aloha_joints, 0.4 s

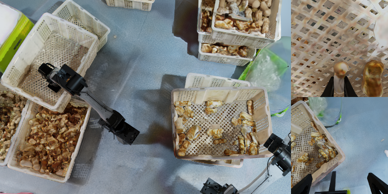R joints -13 77 98 -84 -5 -11, 279 -362 679, 46 -2 -89, -3 -100 1, 94. L joints 87 142 83 -20 0 -3, 28 758 237, 1 18 -98, 100 -2 1, 17. Camera -241 -17 2209, 24 16 -96, 56 -83 0
[1.513, 2.483, 1.448, -0.354, 0.004, -0.052, 0.18, -0.234, 1.352, 1.710, -1.458, -0.085, -0.190, 1.00]

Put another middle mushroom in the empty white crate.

[1.520, 2.484, 1.442, -0.336, 0.000, -0.050, 0.16, -0.234, 1.352, 1.710, -1.458, -0.085, -0.190, 1.00]
